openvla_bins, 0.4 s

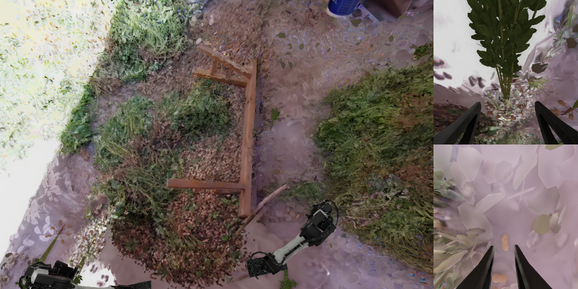R 598 502 1430, 22 55 80, -50 77 -39, 32. L -812 698 1284, 6 33 94, -96 -25 15, 85. Camera 1520, 0 -45 -89

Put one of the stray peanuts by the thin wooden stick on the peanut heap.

127 130 133 128 128 130 87 128 130 128 127 127 128 229
